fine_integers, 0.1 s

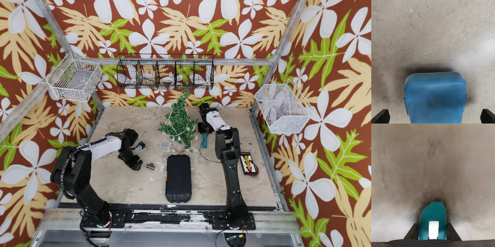R 507 -202 14, 17 0 -98, 2 -100 0, 30. L 275 226 25, 0 0 -100, -58 -81 0, 87. Camera -141 -85 890, 64 1 -77, 1 -100 0
50703,-20244,1444,31265,257,2727,3030,27518,22646,2479,29894,-9579,-8,8743

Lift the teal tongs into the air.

50361,-20152,547,31333,554,2465,0,27758,22552,2143,29885,-9577,-122,8822
